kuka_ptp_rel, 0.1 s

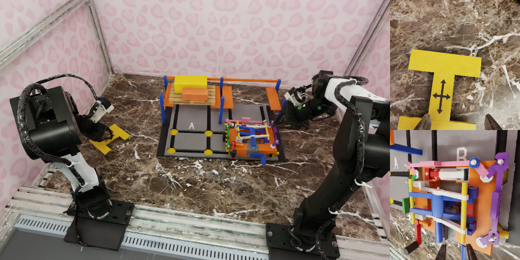R joints -5 93 72 -57 -35 -4, 336 -233 145, 20 55 -81, 10 -83 -55, 18. L joints 37 79 44 -39 31 57, 261 386 75, 45 -29 -84, -43 -90 8, 52. Camera -278 -32 746, 67 10 -74, 15 -99 0

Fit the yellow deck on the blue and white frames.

R: GRIP(19.5)
L: PTP_REL {A1 1.68, A2 0.42, A3 -0.95, A4 1.26, A5 1.12, A6 1.81}
L: GRIP(51.7)
